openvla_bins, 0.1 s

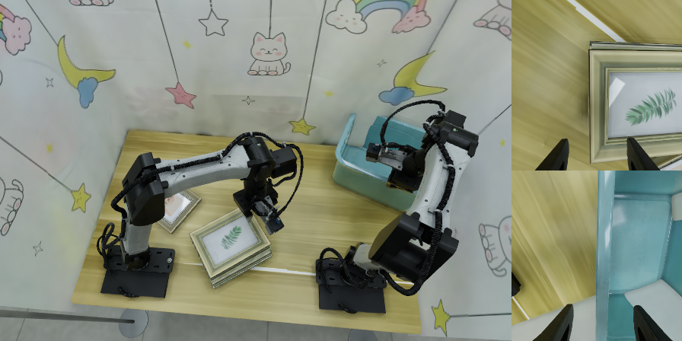R 373 16 836, -10 28 96, 43 -85 29, 54. L 1 122 857, 2 69 73, -86 38 -34, 49. Camera 955, 1 -46 -89

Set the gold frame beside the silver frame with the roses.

128 128 128 128 128 128 146 128 128 128 128 128 128 135
